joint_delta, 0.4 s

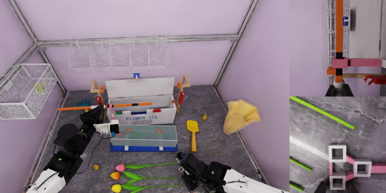R joints 49 52 21 -46 5 20, 113 -200 16, 22 13 -97, 47 -88 -1, 31. L joints -21 52 34 18 -1 90, 329 178 309, 94 -35 0, 0 0 -100, 14. Camera -62 11 809, 67 -3 -74, -5 -100 -1

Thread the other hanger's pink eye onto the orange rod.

R500500500500500500501 L562476518458701497486
